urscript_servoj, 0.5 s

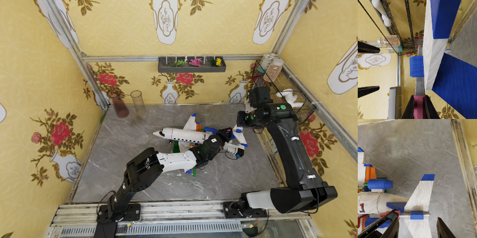R joints 5 80 97 -77 7 13, 311 -296 312, 51 -7 -86, -17 -99 -2, 47. L joints -66 124 88 33 -22 92, 310 -245 247, 71 -70 -3, 2 7 -100, 13. Camera -109 17 849, 64 -1 -77, -2 -100 0
servoj([0.0941, 1.3976, 1.6905, -1.3437, 0.1179, 0.2288]) # right
rq_move(126) # right
servoj([-1.1540, 2.1662, 1.5341, 0.5769, -0.3763, 1.6122]) # left
rq_move(219) # left

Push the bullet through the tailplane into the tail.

servoj([-0.1045, 1.4074, 1.6603, -1.3793, -0.1362, 0.1181]) # right
rq_move(255) # right
servoj([-1.1559, 2.1637, 1.5319, 0.5834, -0.3624, 1.5997]) # left
rq_move(255) # left
